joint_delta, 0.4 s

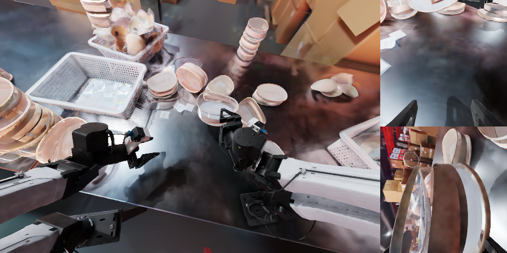R joints 44 73 14 37 42 93, 300 -178 133, 96 1 -27, -27 -19 -95, 76. L joints -22 78 18 21 41 27, 232 97 76, 30 -82 -48, -94 -35 1, 66. Camera 59 10 530, 47 -12 -87, -12 -99 7

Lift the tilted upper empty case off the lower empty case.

R498473485496253481496 L500500500500500500499
